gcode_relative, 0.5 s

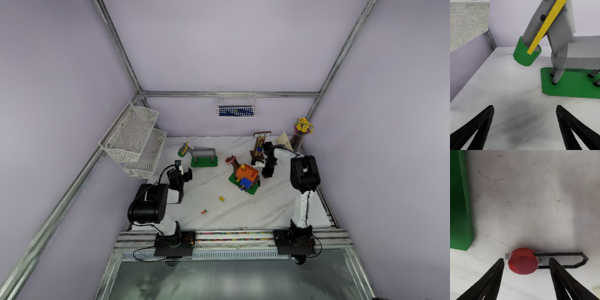R 388 -236 20, 0 -1 -100, 93 -36 0, 66. L 380 328 80, 91 14 -39, 12 -99 -7, 95. Camera -125 63 892, 63 -2 -77, -1 -100 1

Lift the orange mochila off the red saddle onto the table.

T1 G91 G1 X-0.6 Y-3.9 Z49.9 A0.9 B-1.5 C-1.6 S66.8
T2 G91 G1 X-31.3 Y-58.4 Z24.5 A0.2 B5.1 C-10.0 S94.8
